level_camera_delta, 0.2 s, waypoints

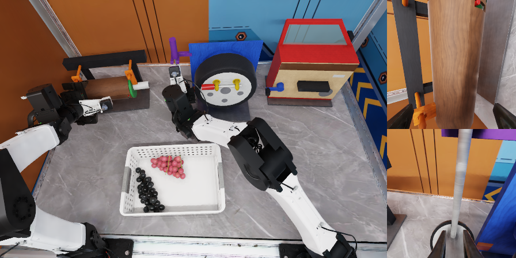R -87 613 558, -8 20 98, 99 -5 9, 22. L -389 577 477, 9 48 87, 5 87 -49, 98. Camera 720, -5 86 50, 100 6 0

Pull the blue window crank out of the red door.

R503455475507502506500 L500500500500500500501
